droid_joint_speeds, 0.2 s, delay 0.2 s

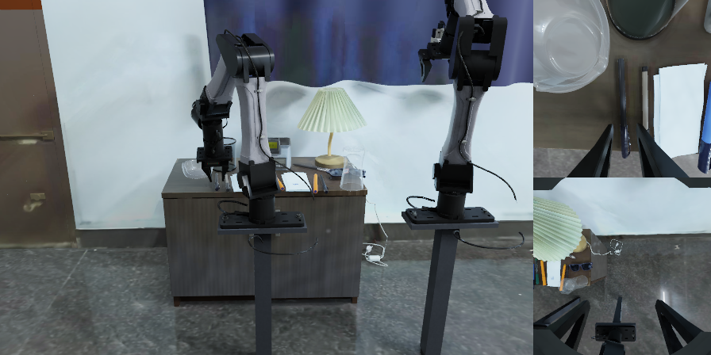R joints -14 77 99 -84 -6 -12, 274 -278 493, 47 0 -88, -2 -100 -1, 92. L joints 27 95 50 -29 9 23, 297 356 201, 29 -1 -96, 3 -100 2, 32. Camera -1026 257 691, 94 -4 -35, -4 -100 -1

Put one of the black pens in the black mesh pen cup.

[0.00, 0.00, 0.00, 0.00, 0.00, 0.00, 0.00, 0.01, 0.04, -0.06, 0.12, 0.02, 0.01, 0.65]
